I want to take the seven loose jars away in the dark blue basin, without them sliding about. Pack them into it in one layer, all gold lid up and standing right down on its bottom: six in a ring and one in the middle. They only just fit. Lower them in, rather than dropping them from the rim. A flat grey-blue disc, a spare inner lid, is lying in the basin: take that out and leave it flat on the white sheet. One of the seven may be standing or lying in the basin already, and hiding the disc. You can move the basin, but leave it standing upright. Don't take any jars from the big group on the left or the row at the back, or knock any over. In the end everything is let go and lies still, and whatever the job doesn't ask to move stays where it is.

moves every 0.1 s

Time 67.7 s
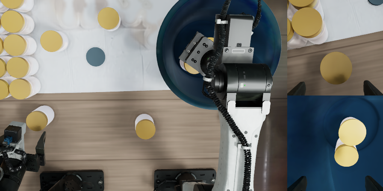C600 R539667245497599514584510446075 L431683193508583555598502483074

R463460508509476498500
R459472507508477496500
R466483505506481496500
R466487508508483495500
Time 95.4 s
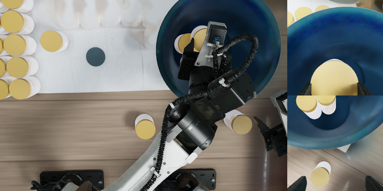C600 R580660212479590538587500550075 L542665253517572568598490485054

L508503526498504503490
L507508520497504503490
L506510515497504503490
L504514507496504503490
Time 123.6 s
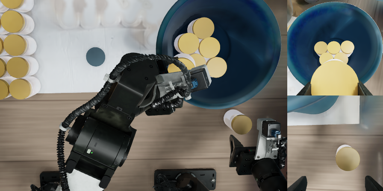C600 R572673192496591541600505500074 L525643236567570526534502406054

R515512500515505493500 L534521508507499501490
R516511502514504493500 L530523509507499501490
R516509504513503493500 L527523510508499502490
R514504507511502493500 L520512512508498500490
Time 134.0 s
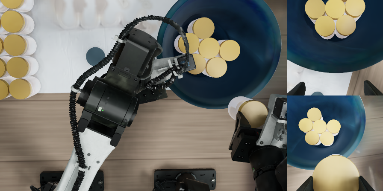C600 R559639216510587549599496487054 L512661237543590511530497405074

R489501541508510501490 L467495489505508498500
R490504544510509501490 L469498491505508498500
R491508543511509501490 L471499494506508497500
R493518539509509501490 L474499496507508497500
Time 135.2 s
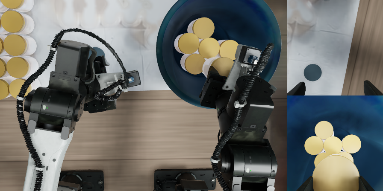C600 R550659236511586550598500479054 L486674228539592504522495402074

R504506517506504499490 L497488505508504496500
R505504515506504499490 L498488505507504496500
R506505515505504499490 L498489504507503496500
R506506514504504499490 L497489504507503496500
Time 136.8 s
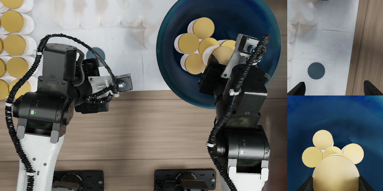C600 R551663242513583554597500475054 L483673228542590507517500402074

L501497503
L500498502
L500498502
L500498501
L500498501
hold
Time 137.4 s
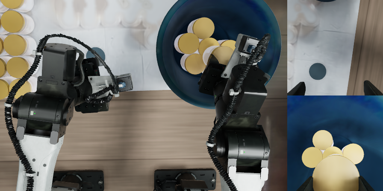C600 R551663242513583554597501475054 L483672229542590508517501402075

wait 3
R504500506
R509499513
R513500523
R515496531
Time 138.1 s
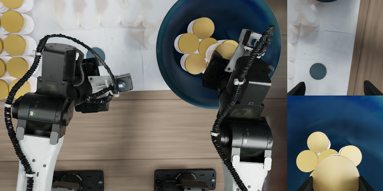C600 R555666245515585551596500472054 L483672229542590508517501402075

R514492533503497500490
R512491533503496500490
R511493532503496500490
R509496531503495500490
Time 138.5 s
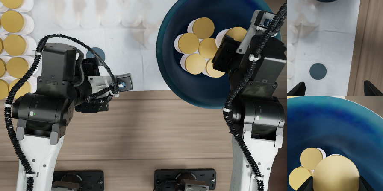C600 R560667254517585551596498471054 L483672229542590508517501402075

R506500526503495501490
R505503522503495501490
R501504517504495501490
R499505513504495501490
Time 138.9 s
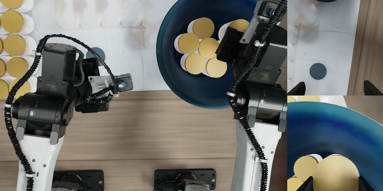C600 R563670258516585550596498472054 L483672229542590508517501402075

R496508510504495501490
R495515506502496501490
R493520503501496501490
R491528497498496502490
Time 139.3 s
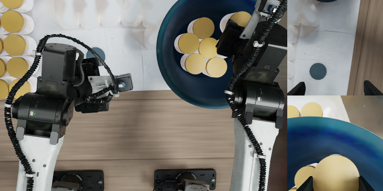C600 R563671262517580557596500472054 L483672229542590508518501402075

R490536491495496502490
R490543490494496502490
R491544491492496502490
R491549490490496502490
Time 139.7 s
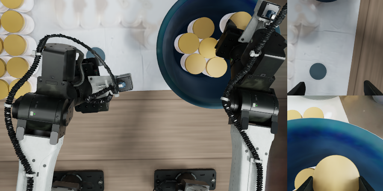C600 R563671263518576563596500472054 L483672229542590508518501402075

R490552488487496503490
R490555486486496503490
R490556484485496503490
R490559482484497503490
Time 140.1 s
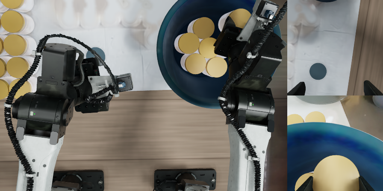C600 R563672264518573566596501473054 L483672229542590508518501402075

R490561480482497503490
R490563479481497504490
R490565477480497504490
R490565476479497504490
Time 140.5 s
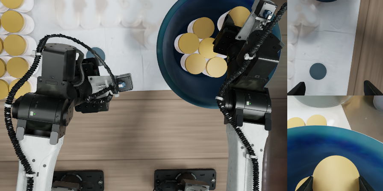C600 R562672266518570569596501473054 L483672229542590508518501402075

R490564475478497504490
R490564474477497504490
R491564473477497504490
R491563473477497504490
R490563474477497504490
R490563473477497504490
R491563473477497504490
R492556476480498504490
R494548480482498503490
R496536484487499503490
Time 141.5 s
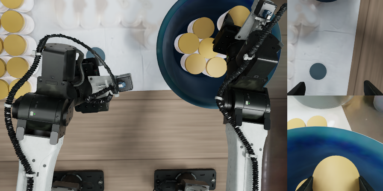C600 R562672266518570569596502473054 L483672229542590508518501402075

R499524489491499502490
R499514494495500501490
R500503498499500500490
R501496498
R501489498
R501486494502499499490
R500483491504498498490
R501480488507498497490
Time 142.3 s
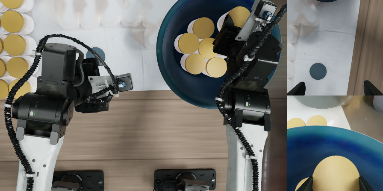C600 R562672265518570569596502473054 L483672229542590508518501402075

R500478487509497496490
R500479492508497497490
R500478499508497497490
R501476503508498497490
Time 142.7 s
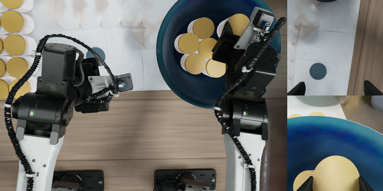C600 R562672262518569570596501474054 L483672229542590508518501402075

R501477502507498498490
R500477502507498498490
R500477502506498498490
R500479502506498498490
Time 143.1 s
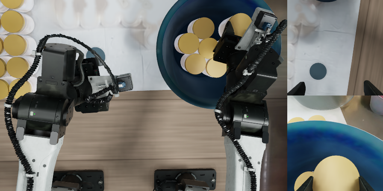C600 R563669262519566572597501474054 L483672229542590508518501402075

R500485502504498499490
R499492503503498499490
R499497502
R499499502
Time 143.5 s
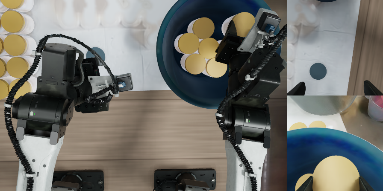C600 R563667262520564574597499475054 L483672229542590508518501402075

R498500501
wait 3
R497505501
R495510501
R495514501
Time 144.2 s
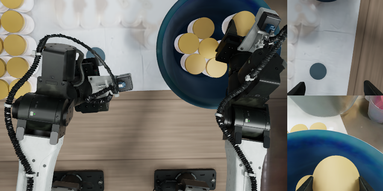C600 R563667262519563575597500475054 L483672229542590508518501402075

R496519500
R496520500
R496521500
R496522500
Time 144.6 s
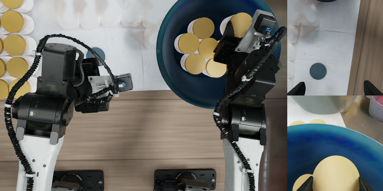C600 R563670262519563576597500475054 L483672229542590508518501402075

R495523500
R495524500
R495526499
R495528499
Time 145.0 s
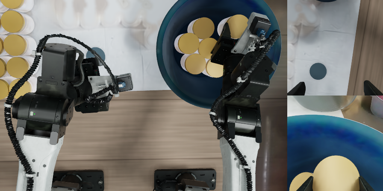C600 R562674261519562576597500476054 L483672229542590508518501402075

R495530499
R494529499
R494530499
R495527500497500501490
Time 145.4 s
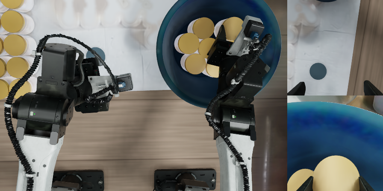C600 R561679260519561577597500477054 L483672229542590508518501402075

R496526500497501501490
R496527500496501501490
R496529498496501501490
R496529498495501501490
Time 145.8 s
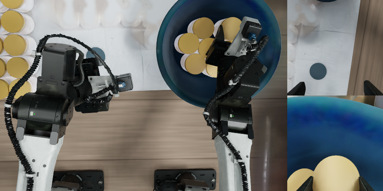C600 R561680260518560577597500477054 L483672229542590508518501402075

R496529498495501501490
R496528499496501501490
R496528499496501501490
R496527499495501501490
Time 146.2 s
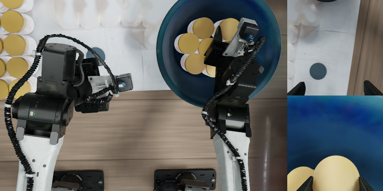C600 R561683260518560578597500477054 L483672229542590508518501402075

R497524499495501501490
R497521499495501501490
R497521499496501501490
R497521499495501501490
